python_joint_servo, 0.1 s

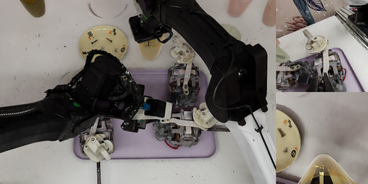R joints 30 149 143 -65 4 10, 508 -28 70, 32 10 -94, 32 -95 1, 5. L joints -43 98 47 19 44 45, 234 -67 132, -1 -92 -39, -93 15 -32, 8. Camera -2 1 728, 44 -1 -90, -1 -100 0
right.servo_j([0.529, 2.596, 2.504, -1.126, 0.067, 0.175])
right.gripper.move(0.005)
left.servo_j([-0.745, 1.706, 0.815, 0.332, 0.760, 0.779])
left.gripper.move(0.008)

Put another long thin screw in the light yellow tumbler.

right.servo_j([0.521, 2.596, 2.483, -1.114, 0.067, 0.167])
right.gripper.move(0.001)
left.servo_j([-0.751, 1.729, 0.805, 0.360, 0.739, 0.764])
left.gripper.move(0.003)
